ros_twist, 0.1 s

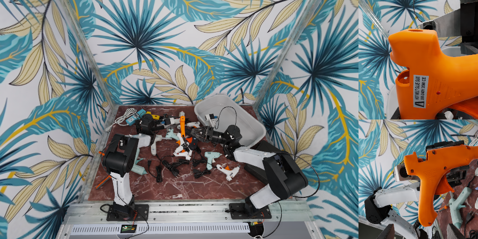R 316 -24 252, 22 97 9, 39 0 -92, 56. L 407 39 231, 18 -98 9, -81 -20 -55, 29. Camera -112 64 878, 63 -2 -78, -2 -100 1

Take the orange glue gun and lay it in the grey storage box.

right_twist: {linear: {x: 0.015, y: 0.053, z: -0.009}, angular: {x: -0.05, y: -0.03, z: 0.01}}
right_gripper: {position: 0.056}
left_twist: {linear: {x: -0.004, y: -0.003, z: -0.002}, angular: {x: 0.00, y: 0.00, z: 0.00}}
left_gripper: {position: 0.000}
